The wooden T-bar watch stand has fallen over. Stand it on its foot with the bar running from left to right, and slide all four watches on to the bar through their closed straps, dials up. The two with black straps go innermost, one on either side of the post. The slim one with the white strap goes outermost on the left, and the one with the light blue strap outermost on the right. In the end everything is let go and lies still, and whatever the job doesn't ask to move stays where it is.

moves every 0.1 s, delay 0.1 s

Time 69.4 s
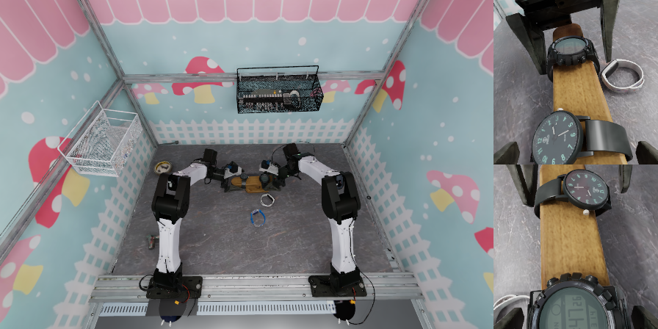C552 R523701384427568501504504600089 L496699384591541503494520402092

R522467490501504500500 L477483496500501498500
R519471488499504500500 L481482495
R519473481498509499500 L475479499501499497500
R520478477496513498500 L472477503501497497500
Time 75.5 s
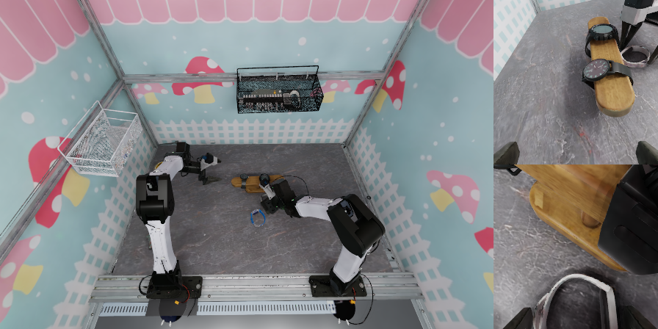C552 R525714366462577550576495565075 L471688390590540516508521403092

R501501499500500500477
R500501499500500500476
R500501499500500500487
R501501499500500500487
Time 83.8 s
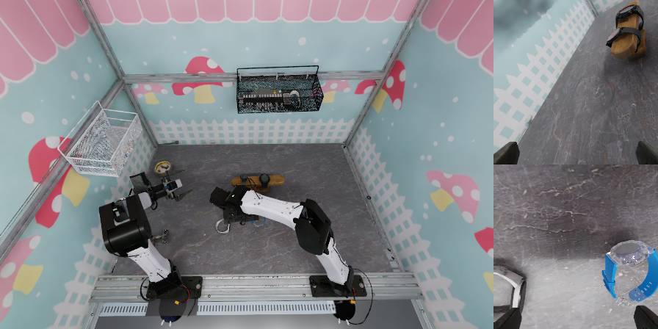C552 R499702339508597522599489513093 L435684374580517557539558428092

R519487494481486504500 L500492499505502501500
R515485494482486505500 L500492499504501501500
R515484497483487505500 L500493500503501500500
R511486498487491505500 L500494500
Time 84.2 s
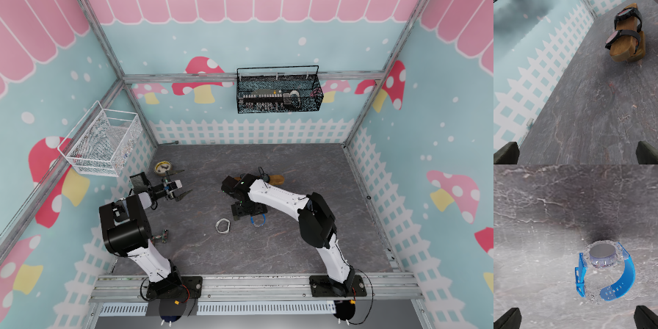C552 R506702341508600505597491524093 L436684373581516556537560429092

R511491497488492503500 L500495501
R509495494488492502500 L500497501
R508496495488493502500 L500498501
R509498496488494502500
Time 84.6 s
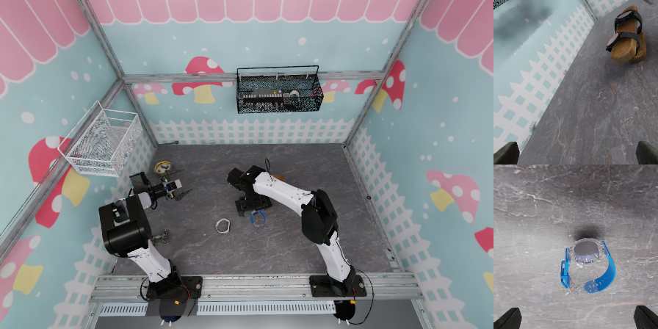C552 R510699342507600497595495530093 L436682373582515556537562430092

R511499497489495502500
R510498497489495502500
R508498496489495503500
R505498496491495503500
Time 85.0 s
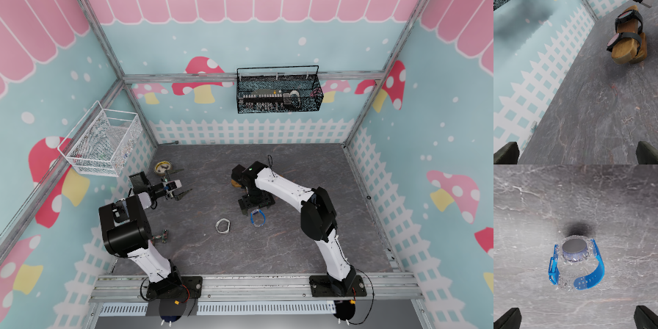C552 R513699344508599491594496534093 L436682373582515556537562430092

R503499494492496503500
R500498494494497503500
R499498494495498503500
R499498495496499503500
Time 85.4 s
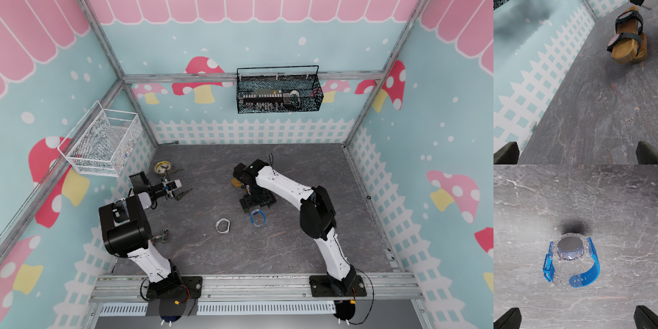C552 R514699344508599487593497536093 L436682373582515556537561430092

R499498495496499503500
R499499496496500503500
R500499497497500502500
R500499498
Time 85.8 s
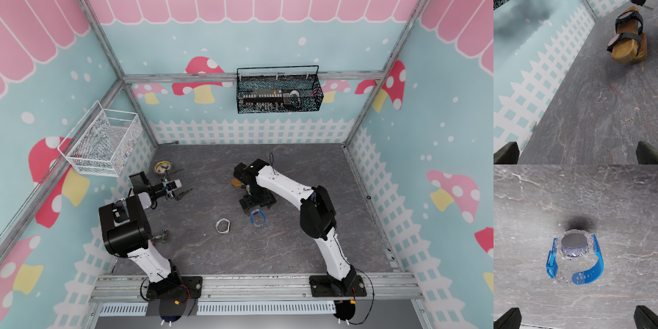C552 R514699343507599484593500537093 L436682373582515556537561430092

hold
hold
hold
hold
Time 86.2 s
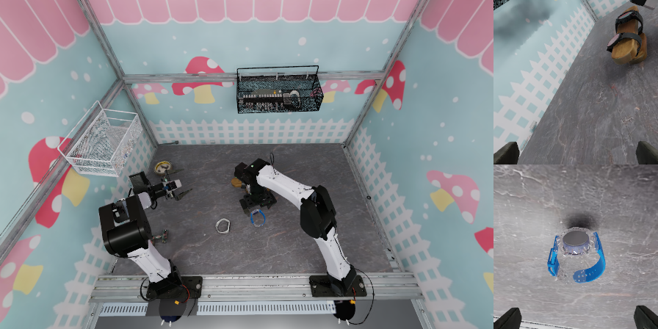C552 R514699342506598483593501537093 L436682373582515556537561430092

R500508501501499500500
R500516501500498500500
R501527500
R501531499
R500528500501498501500
R497523502502499502500
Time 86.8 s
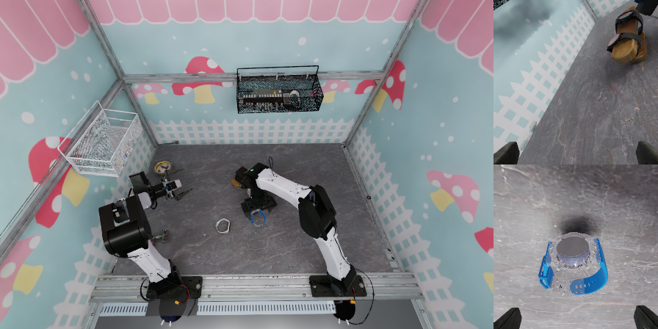C552 R515705341508598481592500538093 L436682373582515556537561430092

R496519503503499502500
R497517502503499502500
R498516500
R498514501
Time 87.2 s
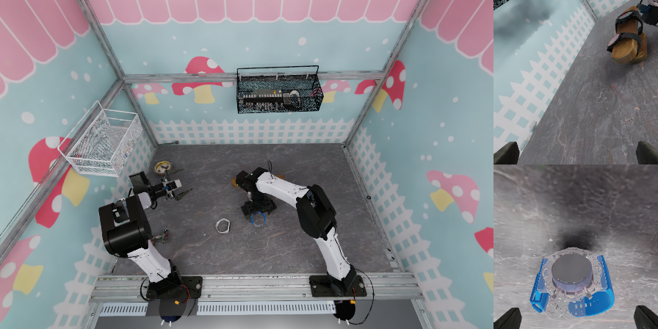C552 R516711341507598482592501539093 L436682373582515556537561430092

R498509502
R498508502
R499509500
R500511499
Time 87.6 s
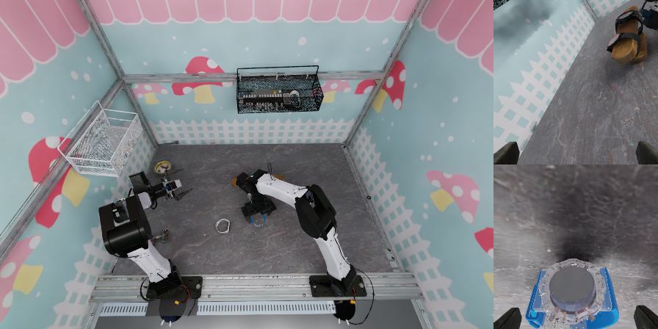C552 R515713341506598483592501539093 L436682373582515556537561430092

R500509499
R499506500
R499505500
R499504500
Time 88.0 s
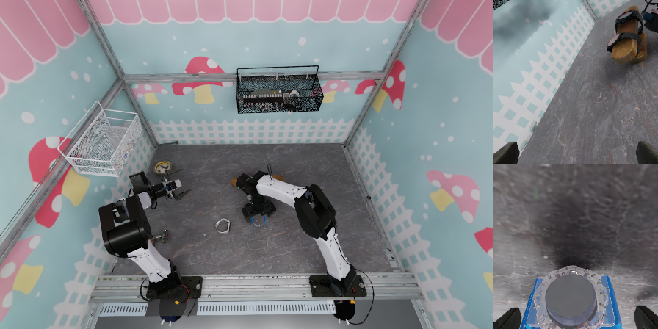C552 R515715341506598483592501539093 L436682373582515556537561430092

R500504499
R500504499500500499483
R500503499500500499483
R499502499500500499491
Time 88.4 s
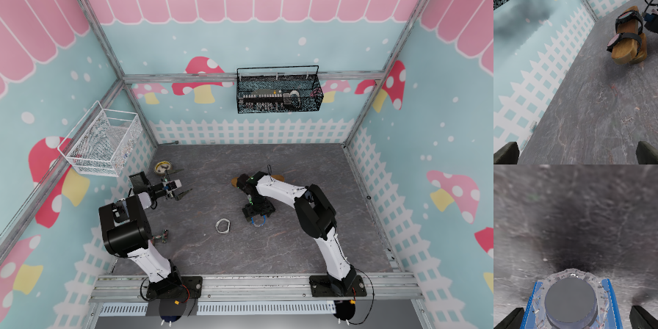C552 R515715341506598483592501539081 L436682373582515556537561430092

R499502500
R500501500
hold
R500501501500500500476
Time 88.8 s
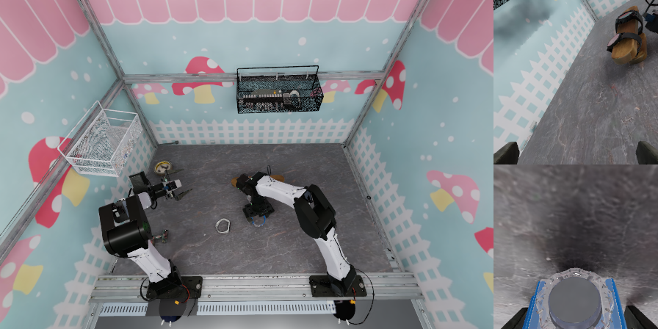C552 R515716341506598483592501539077 L436682373582515556537561430092

R500500501500500500476
R500500501500500500487
R500500501500500500489
R500500500500500500489
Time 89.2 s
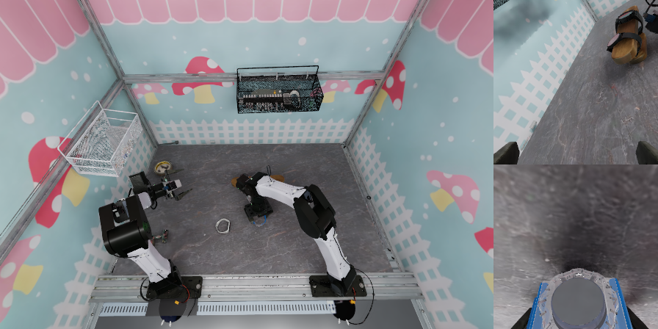C552 R515716341506598483592501539065 L436682373582515556537561430092

R500500500500500500489
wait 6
R502487499 L510507500492500502500
R505475497 L519515500484500504500
R513470498503497504490 L529519498477500506500
R520468500506495508490 L533521495474500508500
R529471504510491514490 L533522489472499510500
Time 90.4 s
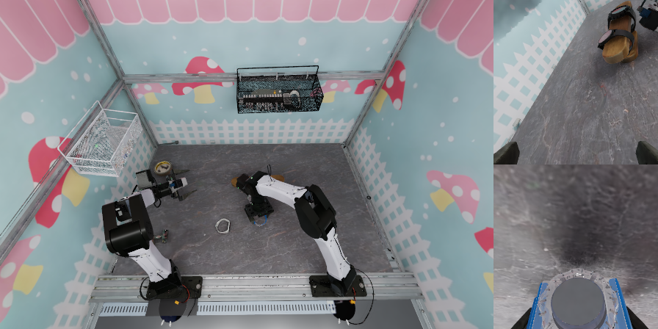C552 R517714339507598482591501540065 L442686374582525552534552422092

R533475512514488519490 L531523486472499511500
R532482518516485522490 L531522482472498513500
R528486521518483523490 L531521479472498514500
R523487523518482524490 L530519476473498516500
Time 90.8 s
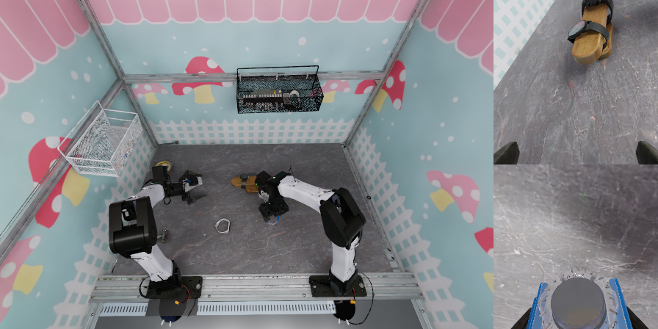C552 R531709340496599490588509547065 L454692370579546541527535410092

R521487524519481524490 L528517474474498518500
R520485525520480525490 L525516472475498520500
R519485525520479525490 L523515469476498521500
R518484526521479525490 L520513467478498522500
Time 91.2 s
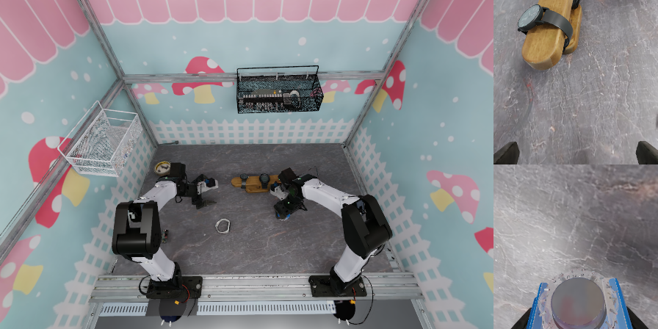C552 R543708346477597500579519559065 L466696363570567526518518403092

R516483526521479525490 L517512466480498524500
R514483526521478525490 L514509466482499525500
R512481525522478525490 L511507466484499526500
R510482526522478525490 L507505467486499527500
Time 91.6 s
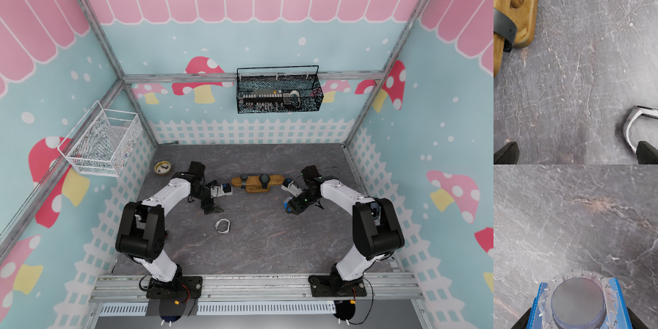C552 R552707353458590508566525571065 L475699354553584510512505401092

R508485524521478524490 L505505466487500528500
R505488524520478524490 L501505468489501530500
R503483528521478524490 L498505469490501530500
R500478532523479525490 L494508471492502531500
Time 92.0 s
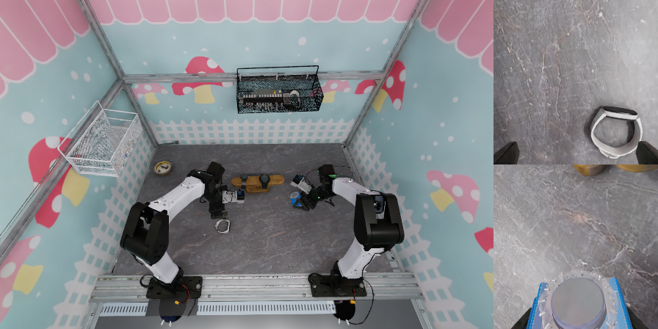C552 R559708361439579511549527583065 L481698345531595502505500400092

R498477531522480525490 L492508472493502532500
R494478528521481525490 L490506476495503532500
R491479527519481525490 L489503479497504532500
R488478525518482525490 L486502484499504531500
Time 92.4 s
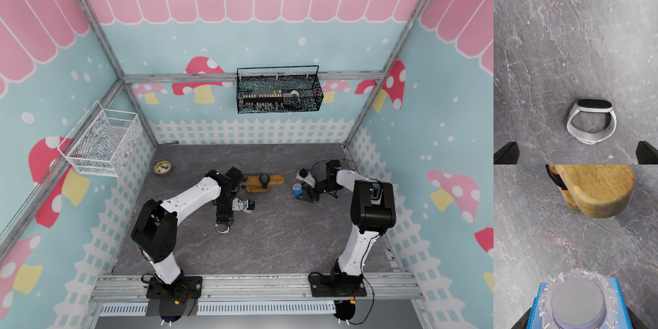C552 R561706372423563512530519594065 L484699337505600497498497400092

R486478522516485523490 L485502487500504529500
R487479515513488521490 L485501490501504525500
R487479511510491518490 L485501493501503521500
R488480509508493516490 L486501495501502517500
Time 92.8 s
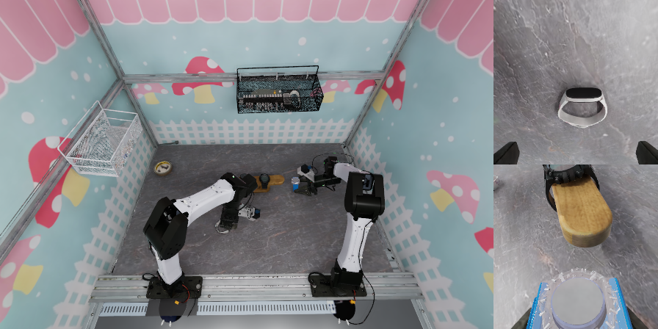C552 R558705381413548507513509599065 L483698334483598500491499400092

R489482507507494514490 L488501497501502515500
R490483505505495513490 L490502497500501513500
R490484505504496512490 L492502497500501512500
R489485504503496511490 L492502497500501511500
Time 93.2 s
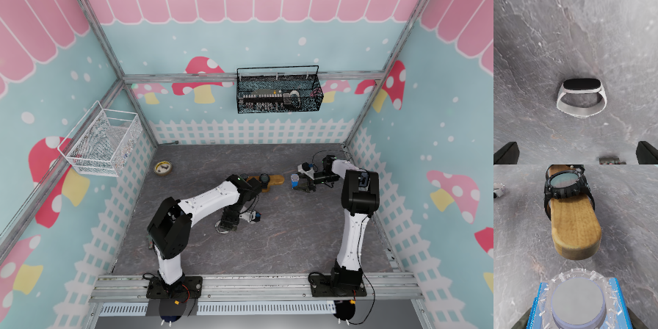C552 R557704384409541505507504600065 L482698333474596503488500401092

R489485504503497511490 L492501497500502511500
R490485503503497510490 L492502497499501511500
R492486501501498509490 L493502497499501509500
R494486499501499508490 L493503497498500508500
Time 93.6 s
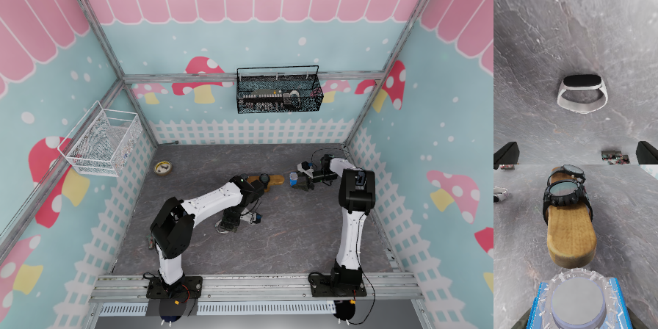C552 R555703386407537502503501600065 L482698333469595506485501401092

R495487498500500507490 L492503497498499507500
R495488498500500506490 L493503497498499506500
R495488498499501506490 L493503497498499506500
R496490498499500505490 L494502497498499505500
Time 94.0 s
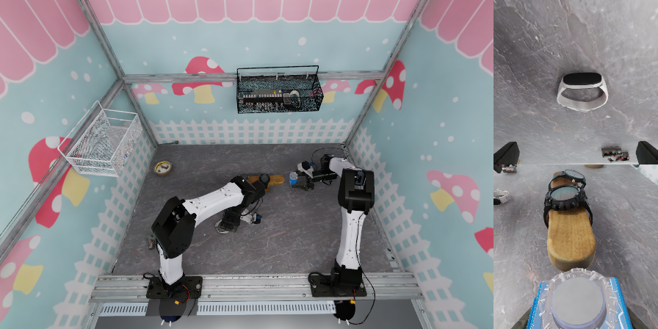C552 R555702386406534502502500600065 L481698333466594506485501401092

R497492499500500504490 L496501498498500503500
R498494499 L498500498
R499496500
R500498500
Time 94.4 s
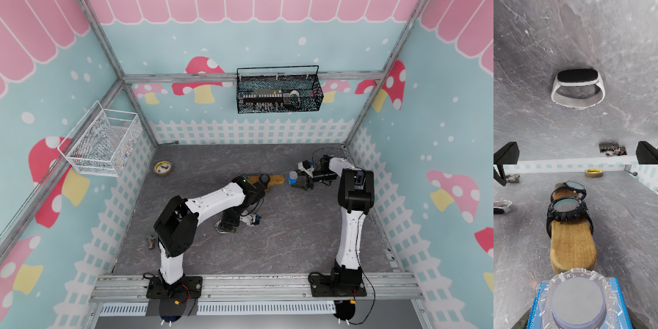C552 R554701386405530502502501600065 L480698333463593504486499401092

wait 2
L501508500502499501500
L501517499504498502500
L497527500504498502500
L494532502503498501500
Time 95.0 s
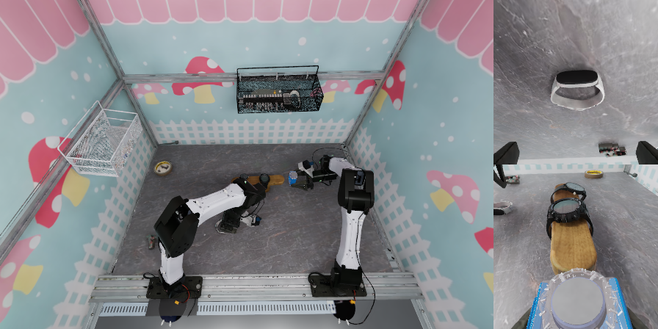C552 R554700386405530502502501600065 L480700332462592505486500401092

L495527505503498500500
L497522507503499498500
L497519507503499498500
L495519506
